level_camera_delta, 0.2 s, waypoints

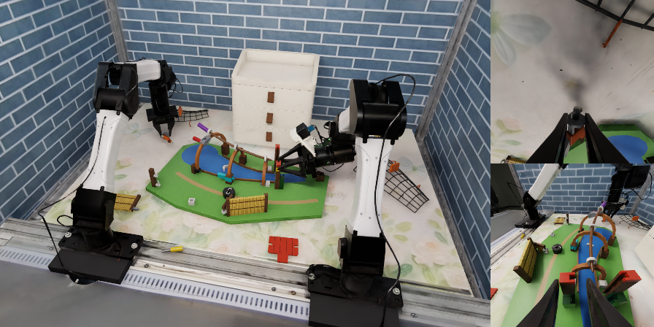R 111 604 773, -96 26 5, 5 0 100, 38. L -284 661 1022, -2 100 3, 95 1 30, 25. Camera 704, 0 62 79, 100 0 0

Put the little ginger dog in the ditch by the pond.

R508499492499498499501 L546451488502478481475
